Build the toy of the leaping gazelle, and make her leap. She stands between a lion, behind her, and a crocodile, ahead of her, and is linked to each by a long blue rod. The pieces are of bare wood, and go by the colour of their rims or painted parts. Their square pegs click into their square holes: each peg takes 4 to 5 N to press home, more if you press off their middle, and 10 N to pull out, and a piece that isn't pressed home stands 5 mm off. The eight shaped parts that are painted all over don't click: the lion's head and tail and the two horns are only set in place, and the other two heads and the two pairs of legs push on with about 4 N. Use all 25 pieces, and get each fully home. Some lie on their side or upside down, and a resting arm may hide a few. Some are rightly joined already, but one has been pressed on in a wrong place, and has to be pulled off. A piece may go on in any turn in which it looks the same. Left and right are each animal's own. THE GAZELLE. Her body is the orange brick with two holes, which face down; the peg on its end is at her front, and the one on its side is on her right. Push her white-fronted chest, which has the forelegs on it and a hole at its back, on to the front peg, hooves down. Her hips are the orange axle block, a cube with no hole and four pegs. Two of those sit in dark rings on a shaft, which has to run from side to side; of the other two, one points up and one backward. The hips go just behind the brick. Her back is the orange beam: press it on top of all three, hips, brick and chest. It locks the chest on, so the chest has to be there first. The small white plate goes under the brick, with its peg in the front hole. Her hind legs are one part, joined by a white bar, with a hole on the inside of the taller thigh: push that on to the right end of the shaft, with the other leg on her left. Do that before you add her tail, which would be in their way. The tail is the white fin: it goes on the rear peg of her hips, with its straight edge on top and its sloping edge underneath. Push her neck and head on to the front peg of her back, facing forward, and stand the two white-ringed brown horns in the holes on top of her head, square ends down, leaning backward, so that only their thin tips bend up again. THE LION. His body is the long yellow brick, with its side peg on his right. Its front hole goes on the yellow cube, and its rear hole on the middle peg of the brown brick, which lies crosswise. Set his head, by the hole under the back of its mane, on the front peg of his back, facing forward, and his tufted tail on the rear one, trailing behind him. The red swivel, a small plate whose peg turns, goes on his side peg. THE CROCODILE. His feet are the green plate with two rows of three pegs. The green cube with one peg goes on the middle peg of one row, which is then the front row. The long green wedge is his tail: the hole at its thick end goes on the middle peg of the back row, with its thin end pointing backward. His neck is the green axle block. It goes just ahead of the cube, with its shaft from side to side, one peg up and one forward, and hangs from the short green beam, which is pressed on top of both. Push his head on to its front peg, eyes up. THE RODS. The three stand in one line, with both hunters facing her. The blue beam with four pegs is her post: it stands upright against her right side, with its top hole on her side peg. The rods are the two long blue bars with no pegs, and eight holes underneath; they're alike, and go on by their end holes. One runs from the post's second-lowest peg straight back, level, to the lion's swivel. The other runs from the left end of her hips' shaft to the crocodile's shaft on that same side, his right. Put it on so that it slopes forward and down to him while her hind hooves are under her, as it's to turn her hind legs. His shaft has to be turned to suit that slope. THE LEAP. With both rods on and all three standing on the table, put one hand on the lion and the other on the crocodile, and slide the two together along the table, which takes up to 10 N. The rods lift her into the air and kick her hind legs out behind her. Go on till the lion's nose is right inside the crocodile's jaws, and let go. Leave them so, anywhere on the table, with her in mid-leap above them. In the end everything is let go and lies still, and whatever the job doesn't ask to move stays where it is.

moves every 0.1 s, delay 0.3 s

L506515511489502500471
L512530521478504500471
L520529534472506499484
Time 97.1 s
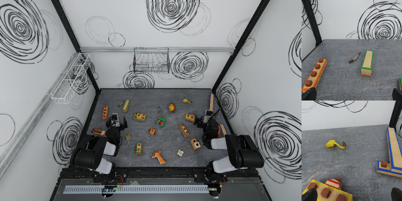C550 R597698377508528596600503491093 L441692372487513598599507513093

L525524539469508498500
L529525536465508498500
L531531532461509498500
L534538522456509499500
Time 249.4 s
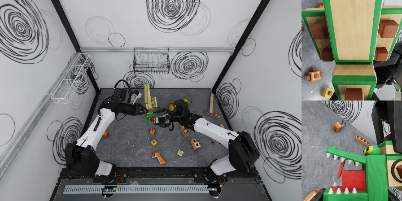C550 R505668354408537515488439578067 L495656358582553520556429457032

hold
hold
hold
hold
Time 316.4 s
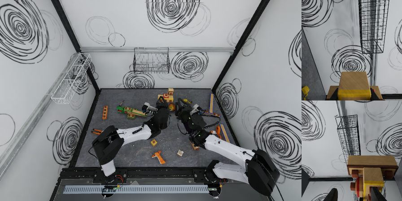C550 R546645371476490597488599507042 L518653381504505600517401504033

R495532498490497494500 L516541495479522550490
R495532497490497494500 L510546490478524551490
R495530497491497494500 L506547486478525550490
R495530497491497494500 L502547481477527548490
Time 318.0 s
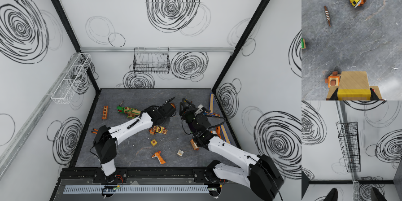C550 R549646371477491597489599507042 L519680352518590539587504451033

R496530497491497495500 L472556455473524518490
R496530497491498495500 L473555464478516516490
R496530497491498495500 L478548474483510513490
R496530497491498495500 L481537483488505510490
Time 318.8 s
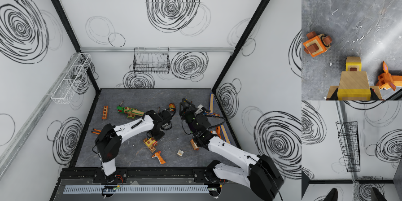C550 R549647371476492597489599506042 L509698335505600506563501423033

R497521498494498496500 L487515492493500507490
R497520498494498497500 L486514492493500508490
R497520498494498497500 L486514492493500508490
R497519498494498497500 L486514492493500508490
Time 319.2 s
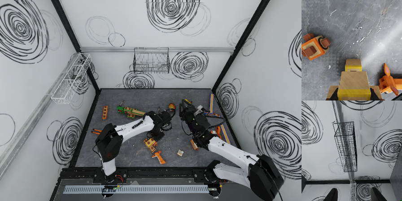C550 R549648371476493597490599504042 L510699335506600506563501422033

R497519498494498497500 L486514492493500508490
R497519498494498497500 L486514492493500508490
R496519498494498497500 L486514492493500508490
R496519498494498497500 L487512492494500507490
R497517498495498497500 L490507492495500505490
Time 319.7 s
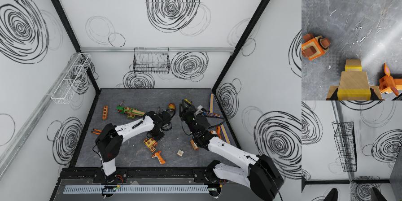C550 R549648371476494597490599504042 L510700335505600506563501422033

R498514499495498498500 L493503494497500503490
R498514499495499498500 L495502495
R498513499496499498500 L496502496
R498512498496499498500 L496502496
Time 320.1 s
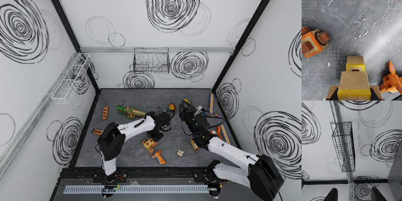C550 R549650371476495597491600503042 L507702334501600502563501423033

R499512499496499498500 L496502496
R499512499496499498500 L496502496
R498512499496499498500 L496501496
R498511499496499498500 L496501496
R498511499496499498500 L496501496
R499511499496499498500 L496501496
R498511499496499499500 L496502496
R498510499497499499500 L496502497
R498510499497499499500 L498501498
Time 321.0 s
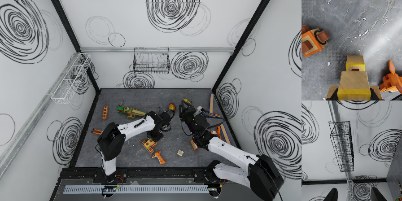C550 R549650371476496597492600502042 L507702334500600502563501423033

R499510499497499499500 L499500498
R499510499497499499500
R498510499497499499500
R498510498497499499500 L497504496499500501490
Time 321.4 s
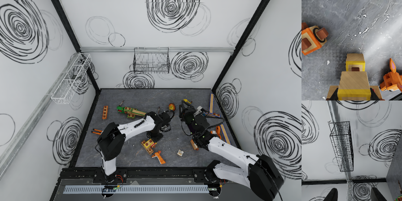C550 R549651371476497597492600502042 L506703333499600501563501423033

R498510499497499499500 L496508493498500502490
R499510499497499499500 L495510492497501502490
R499510499497499499500 L497508493
R498510499497499499500 L500506495499501501490
R498510498497499499500 L502503498
R498510499497499499500 L504501500
R499510499497499499500 L506499502501500498490
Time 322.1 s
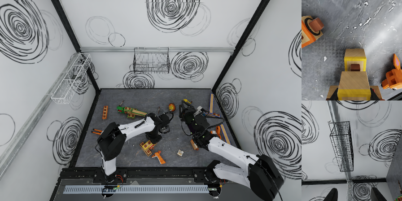C550 R549651371476497597492600502042 L504706331496600497563501422033

R499510499497499499500 L508498503502500498490
R498510499497499499500 L510496505502500497490
R498510498497499499500 L511496505503500497490
R498510499497499499500 L511496506503500497490
R499510499497499499500 L511496505503500497490
R499510499497499499500 L510496505502500497490
R498510499497499499500 L510496505502500497490
R498510498497499499500 L510496505502500497490
R498510499497499499500 L509496504502500497490
R499510499497499499500 L509496504502500497490
R499510499497499499500 L508496504502500497490
R498510499497499499500 L507497503
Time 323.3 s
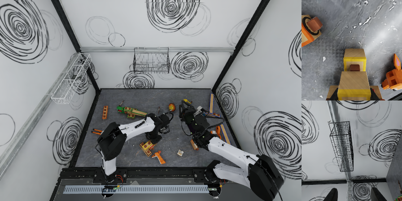C550 R549651371476497597492600502042 L504706331497600498563500422033

R498510498497499499500 L507497503
R498510499497499499500 L506497503
R499510499497499499500 L506497503
R499510499497499499500 L506497503
R498510499497499499500 L506497503
R498510498497499499500 L506497503
R498510499497499499500 L506497503
R499510499497499499500 L505497502
R499510499497499499500 L504498501
R498510499497499499500 L502499500
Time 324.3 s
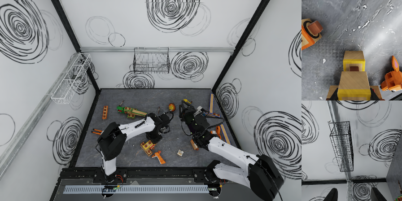C550 R549651371476497597492600501042 L505705332498600498563500422033

R498510499497499499500
R498510499497499499500
R499510499497499499500
R498510499497499499500
R498509499497499499500
R499508499497499499500
R499508499497499499500
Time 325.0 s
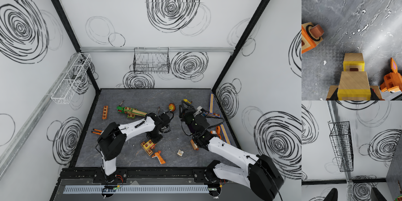C550 R549651371476497597492600501042 L506705332499600499563500422033

R498508499497499499500
R498508499497499499500
R499508499497499499500 L499501502
R499508499497499498500 L498502503
R499508499497499498500 L498503503
R499507499 L498503502499500501490
R499507499 L498504501
R499506499 L497505500
R498506499 L497505500
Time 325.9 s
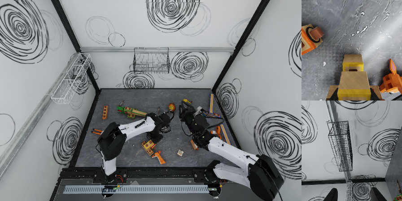C550 R549651371475498597492600500042 L507705332500600500563500422032

R499506499 L497504500
R499506499 L497506500499500502490
R499506499 L497507500498500502490
R499506499 L497508500
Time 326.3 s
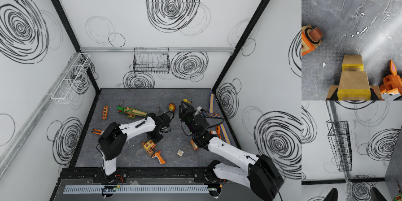C550 R549652371475498597492600500042 L507705333500600499563500422032

R499506499 L497508499499500502490
R499506499 L504507500501500498490
R499506499 L510505502503501495490
R499506499 L501507495499500498490
R499506499 L491509486495500503490
R499506499 L485509490497500506490
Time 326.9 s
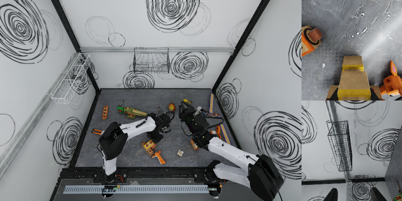C550 R549652371475498597492600500042 L507706333500600499563500422032

R499505499 L480510495499499508490
R499506499 L486508500501499505490
R499505499 L491508503502499503490
R499504499 L494507505504499502490
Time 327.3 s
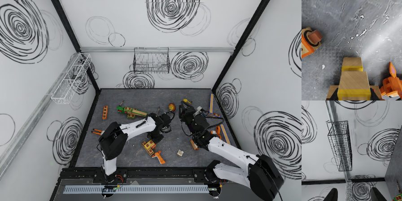C550 R549652371475498597493600500042 L508706333500600500563500422032

R499504499 L496506507505499501490
R500504499 L496506508505499501490
R500503499 L496507505503500501490
R500502499 L495507502502500501490
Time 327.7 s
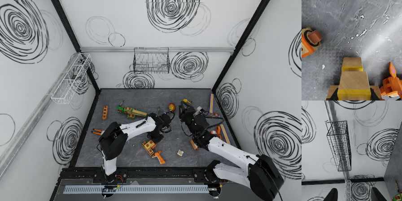C550 R549652371475499597493600499042 L508706333500600500563500423032

L494507499501500501490
L493508496499500502490
L493508496
L494508497
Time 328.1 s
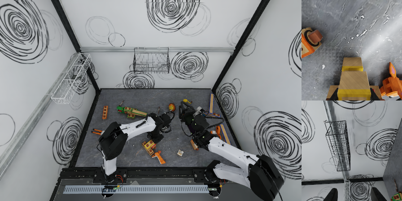C550 R549653371475500597493600499042 L508706333500600500564500423032

L494508497
L494508498
L494508498
L494508498
L494508498
L494508498
L493507497499501503490
L493507496498501505490
L490507496497501505490
L488507496498500505490
L486507495497500506490
L484507494497500506490
L483507493497500507490
L482507492496500508490
L481508491496500508490
L480508491496500509490
L483509492496501507490
L486509494497501506490
L489510495498501505490
L491511496498501504490
L493511497498500503490
L493510498499500502490
L494509499
L494509499
L494509498
L494510498
L494509498
L494510498
L494510498
L494510498
L493509498
L493508496498501504490
L493506494498501505490
L490506494498501505490
L486506495497500506490
L484506493497500507490
L482507492496500508490
L480507491496500508490
L478507490496500509490
L477507489495500510490
L475507487495500511490
L479508490496500509490
L483509492496501507490
L486509493497500506490
L489510494498501505490
L491510496498501504490
L493511498499500503490
L494509499499500502490
L495508500500500501490
L495509499
L494509498
L494509498
L494509499
L494509499
L494509499
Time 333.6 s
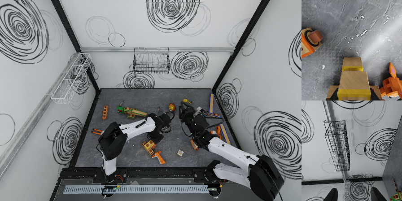C550 R549653371475500597493600498042 L507706333501600500564500423032

L494509498
L495509498
L498496500500500500490
L502484502501500498490
L502484502
L502485503
L498491500
L496495498500500501490
L493499496499500502490
L490502495498500503490
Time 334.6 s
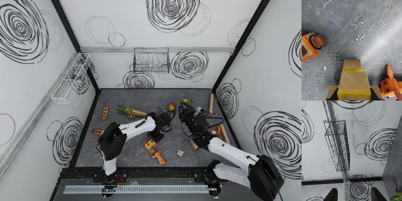C550 R549653371475500597493600498042 L509704334502600502563500423032

L488504493498500504490
L487507492497500505490
L487507493497500505490
L489504494498500504490
L490503495498500504490
L493500498499500502490
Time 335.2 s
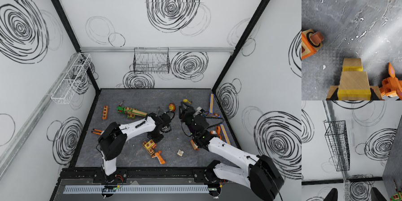C550 R549653371475500597493600498042 L508705333501600501564500423032

L497497501500501501490
L497497501
L497497500
L497497501
L497497501
L497497501
L497497500
L497497501
L497497500
L497497500
L497497500
L497497500
L497497500
L498497500
L498498500
L499499500
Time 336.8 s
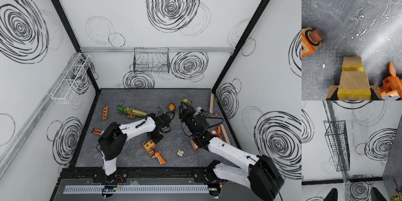C550 R549653371475500597493600498042 L507705333500600500563500423032

L499499500
hold
hold
hold
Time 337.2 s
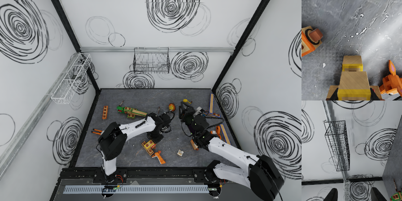C550 R549653371475500597493600498042 L507705333500600500563500422032

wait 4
L498500501
L497502500
L497503500499500500490
L498504500
L498504500
L498505500
L498506500499499501490
L498508500
L498509500
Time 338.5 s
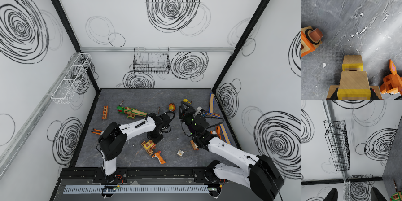C550 R549653371475500597493600498042 L507705333500600500562500422032

L498511499498499502490
L505509500500499498490
L512508502501499495490
L504510494498499498490
L492511485494499503490
L484511488495498507490
L481509494498498509490
L488508500500498505490
L496507504502498502490
